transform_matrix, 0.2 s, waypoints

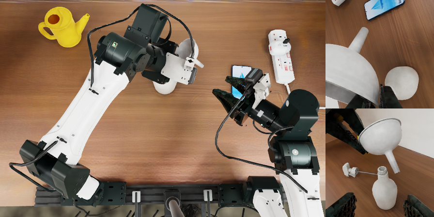R 261 -127 293, 65 73 -21, 73 -68 -10, 43. L 329 -3 283, 27 -54 -80, -81 32 -49, 6. Camera 4 33 929, 30 0 -95, 0 -100 0
right matrix: 0.221 0.730 0.647 0.261 0.089 -0.676 0.732 -0.127 0.971 -0.104 -0.214 0.293; gripper: 0.043
left matrix: -0.516 -0.814 0.267 0.329 -0.781 0.318 -0.538 -0.003 0.353 -0.486 -0.800 0.283; gripper: 0.006

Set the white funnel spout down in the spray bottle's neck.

right matrix: 0.139 0.763 0.632 0.262 0.162 -0.647 0.745 -0.128 0.977 -0.001 -0.213 0.295; gripper: 0.044
left matrix: -0.573 -0.707 0.414 0.361 -0.813 0.555 -0.178 0.028 -0.104 -0.439 -0.893 0.284; gripper: 0.000
